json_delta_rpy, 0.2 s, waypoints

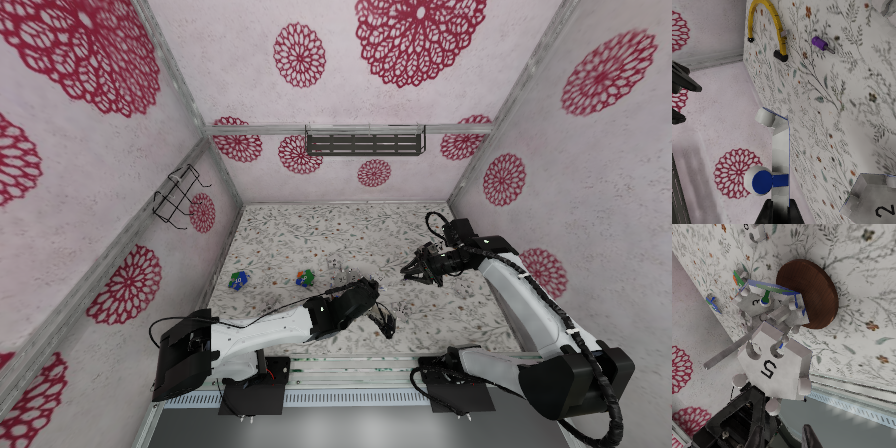R 228 -157 218, 9 73 -68, -46 -57 -68, 22. L 205 -62 188, 65 -61 -47, -24 42 -88, 9. Camera -56 59 799, 64 0 -77, 0 -100 0

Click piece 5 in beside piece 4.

{"right": {"position": {"x": -3.8, "y": 7.2, "z": -3.0}, "rotation": {"roll": -1.9, "pitch": -3.0, "yaw": 7.1}}, "left": {"position": {"x": -29.7, "y": -6.4, "z": -25.1}, "rotation": {"roll": 4.4, "pitch": 7.0, "yaw": 1.7}, "grip": 0.00}}
